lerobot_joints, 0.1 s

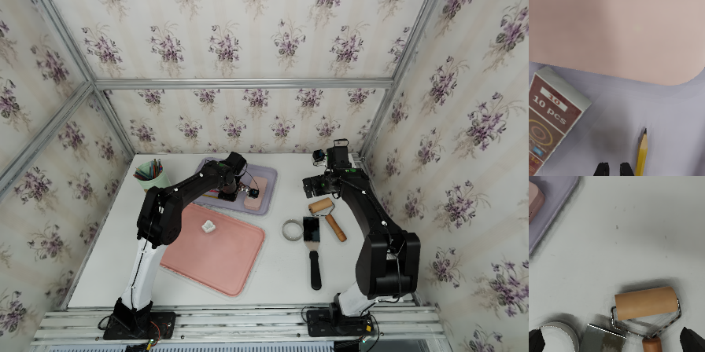R joints 2 91 76 -42 -6 -11, 404 -267 186, 55 14 -82, 25 -97 1, 84. L joints -31 135 114 -51 -10 75, 472 58 53, 35 -1 -94, -91 23 -35, 5. Camera -138 -63 878, 65 -2 -76, -2 -100 1
{"right_j1.pos": 2.0, "right_j2.pos": 91.2, "right_j3.pos": 75.6, "right_j4.pos": -41.7, "right_j5.pos": -6.4, "right_j6.pos": -10.7, "right_grip.pos": 94, "left_j1.pos": -30.7, "left_j2.pos": 135.3, "left_j3.pos": 114.0, "left_j4.pos": -50.6, "left_j5.pos": -9.8, "left_j6.pos": 74.7, "left_grip.pos": 6}

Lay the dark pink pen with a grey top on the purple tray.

{"right_j1.pos": 2.0, "right_j2.pos": 91.2, "right_j3.pos": 75.6, "right_j4.pos": -41.7, "right_j5.pos": -6.4, "right_j6.pos": -10.7, "right_grip.pos": 94, "left_j1.pos": -30.7, "left_j2.pos": 138.3, "left_j3.pos": 114.4, "left_j4.pos": -48.9, "left_j5.pos": -8.0, "left_j6.pos": 74.5, "left_grip.pos": 0}
